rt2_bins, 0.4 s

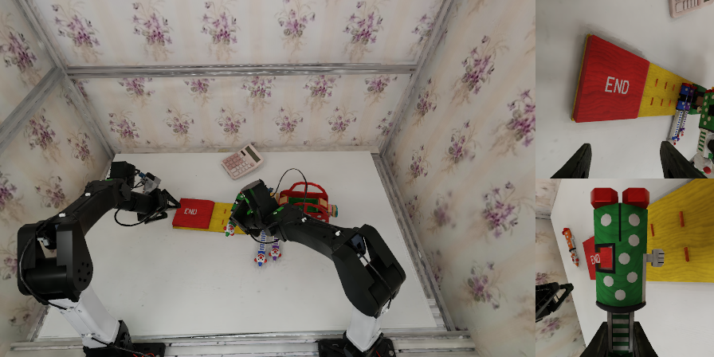R 350 26 119, 42 58 -70, -27 -66 -70, 22. L 396 238 103, 31 -56 -77, 12 -78 61, 61. Camera -126 -59 878, 65 -2 -76, -2 -100 1

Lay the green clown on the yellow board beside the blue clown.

0 132 123 122 93 129 134 255 147 155 120 164 128 126 87
